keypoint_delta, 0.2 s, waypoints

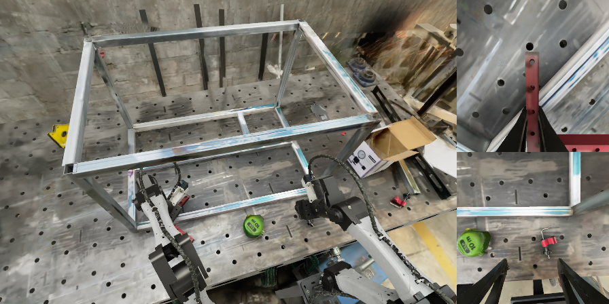R 315 808 306, -9 91 40, 98 0 22, 73. L -178 888 311, 20 96 21, 83 -5 -56, 16. Camera 954, 3 83 55, 100 -3 0

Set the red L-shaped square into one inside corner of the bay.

R500500500494498499503500502 L432494559431502544451499496
